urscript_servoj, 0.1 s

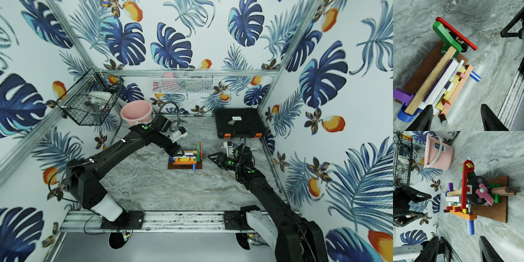R joints 8 61 29 -1 -46 46, 272 -148 164, 47 79 -39, 6 -47 -88, 50. L joints -26 98 88 -54 26 14, 306 30 190, 8 -56 -83, -78 -55 30, 59. Camera -56 -61 808, 63 0 -78, 0 -100 0
servoj([0.1321, 1.0666, 0.5021, -0.0225, -0.7950, 0.8114]) # right
rq_move(118) # right
servoj([-0.4457, 1.7178, 1.5303, -0.9472, 0.4517, 0.2365]) # left
rq_move(94) # left

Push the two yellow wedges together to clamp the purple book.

rq_move(117) # right
servoj([-0.5056, 1.7599, 1.6104, -1.0594, 0.3071, -0.0198]) # left
rq_move(71) # left
